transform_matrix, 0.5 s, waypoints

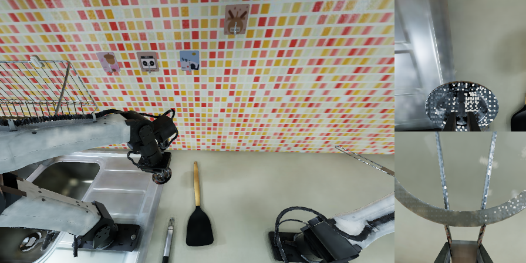R 121 -674 146, -14 -6 -99, -39 92 0, 26. L 189 162 100, 4 -4 -100, -8 -100 4, 12. Camera -80 -4 565, 73 6 -68, 5 -100 -3
right matrix: -0.910 -0.390 -0.142 0.121 -0.386 0.921 -0.056 -0.674 0.153 0.004 -0.988 0.146; gripper: 0.026
left matrix: 0.996 -0.076 0.036 0.189 -0.074 -0.997 -0.038 0.162 0.039 0.035 -0.999 0.100; gripper: 0.012

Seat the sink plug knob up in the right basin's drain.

right matrix: -0.665 -0.718 0.205 0.169 -0.739 0.672 -0.048 -0.481 -0.103 -0.184 -0.978 0.201; gripper: 0.000
left matrix: 0.953 0.117 0.278 0.111 0.110 -0.993 0.042 0.352 0.281 -0.009 -0.960 0.118; gripper: 0.000
